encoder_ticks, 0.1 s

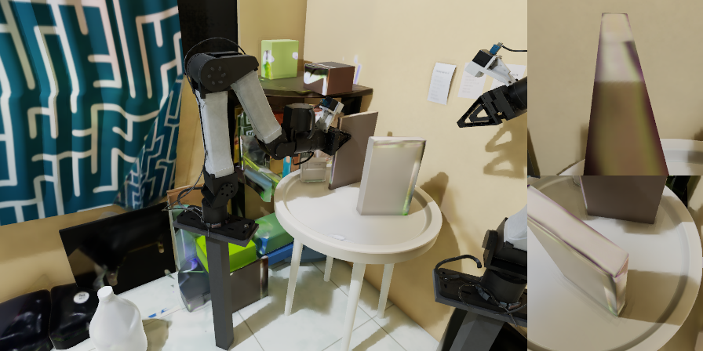R joints -7 63 78 -83 -43 -59, 210 -219 784, 35 65 -68, 87 -49 -2, 61. L joints -39 87 24 59 0 0, 323 51 666, 78 -62 -7, -62 -78 0, 18. Camera -563 -47 987, 82 33 -47, 38 -93 1
1966,2768,2932,1104,1557,1377,61,1607,3042,2319,2723,2045,2043,18

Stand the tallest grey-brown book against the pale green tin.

1966,2768,2932,1104,1557,1377,61,1613,2915,2363,2551,2061,2046,0
